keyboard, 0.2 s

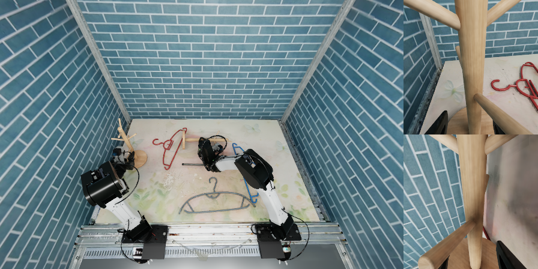R 14 822 613, -20 34 92, -7 93 -36, 51. L -394 770 495, 8 12 99, 100 2 -8, 50. Camera 892, 1 77 64, 100 -2 0

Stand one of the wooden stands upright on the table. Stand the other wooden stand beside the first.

R> a3 f3 w11 x1 L> d1 f2 w9 x1
